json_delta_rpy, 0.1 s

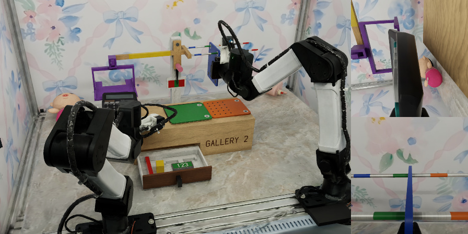R 498 -115 261, 100 2 6, 2 -100 -1, 5. L 309 253 174, 99 6 -12, -13 5 -99, 16. Camera -658 297 701, 85 -19 -49, -21 -98 0

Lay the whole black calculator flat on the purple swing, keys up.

{"right": {"position": {"x": -0.3, "y": 6.5, "z": -0.4}, "rotation": {"roll": -0.1, "pitch": 0.2, "yaw": 0.0}, "grip": 0.05}, "left": {"position": {"x": -0.1, "y": 0.6, "z": 0.5}, "grip": 0.00}}
